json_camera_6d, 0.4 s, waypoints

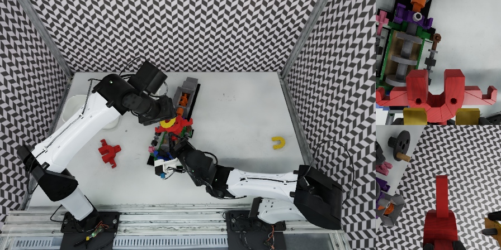R -51 41 759, -51 -64 57, -39 -42 -82, 14. L -71 -28 725, 38 21 90, 91 -23 -33, 57. Camera 880, 1 -52 -85
{"right": {"position": [-0.051, 0.041, 0.759], "rotation": [-0.769, 0.638, 0.033, -0.387, -0.423, -0.819], "gripper": 0.014}, "left": {"position": [-0.071, -0.028, 0.725], "rotation": [-0.141, -0.949, 0.281, 0.915, -0.233, -0.330], "gripper": 0.057}}

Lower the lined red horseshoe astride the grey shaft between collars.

{"right": {"position": [-0.051, 0.041, 0.759], "rotation": [-0.770, 0.638, 0.033, -0.387, -0.424, -0.819], "gripper": 0.000}, "left": {"position": [-0.071, -0.028, 0.739], "rotation": [-0.146, -0.957, 0.250, 0.924, -0.222, -0.311], "gripper": 0.016}}
